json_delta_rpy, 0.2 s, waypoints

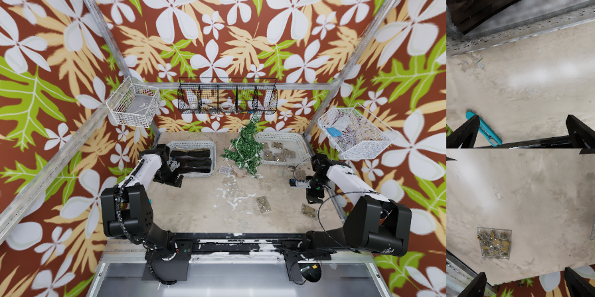R 230 -381 86, -7 -13 -99, 94 -34 -2, 86. L 285 338 98, -1 1 -100, -25 -97 0, 90. Camera -47 67 800, 63 0 -78, 0 -100 0

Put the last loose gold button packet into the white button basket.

{"right": {"position": {"x": -31.8, "y": -1.6, "z": -1.9}, "rotation": {"roll": -2.4, "pitch": 0.4, "yaw": -1.6}, "grip": 0.95}, "left": {"position": {"x": -0.1, "y": -0.2, "z": 0.0}, "rotation": {"roll": 0.0, "pitch": 0.0, "yaw": -0.1}, "grip": 1.00}}
